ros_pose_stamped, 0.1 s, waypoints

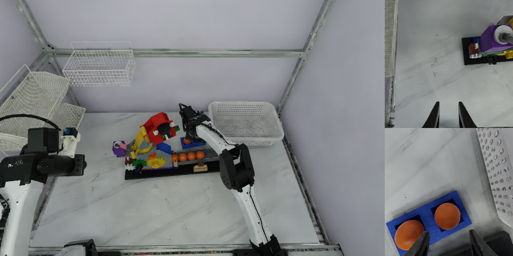R 527 -94 60, 46 -14 -88, -21 -98 5, 49. L 249 324 267, 52 -1 -85, 0 -100 1, 21. Camera -120 -41 891, 65 -2 -76, -2 -100 1
right_pose: {position: {x: 0.5268, y: -0.0942, z: 0.0605}, orientation: {x: 0.964, y: -0.096, z: 0.242, w: 0.051}}
right_gripper: {position: 0.0490}
left_pose: {position: {x: 0.2490, y: 0.3238, z: 0.2673}, orientation: {x: 0.963, y: 0.000, z: 0.270, w: 0.003}}
left_gripper: {position: 0.0214}

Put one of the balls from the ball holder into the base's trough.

right_pose: {position: {x: 0.5338, y: -0.0953, z: 0.0523}, orientation: {x: 0.963, y: -0.095, z: 0.247, w: 0.047}}
right_gripper: {position: 0.0498}
left_pose: {position: {x: 0.2488, y: 0.3235, z: 0.2671}, orientation: {x: 0.963, y: -0.008, z: 0.270, w: 0.006}}
left_gripper: {position: 0.0209}
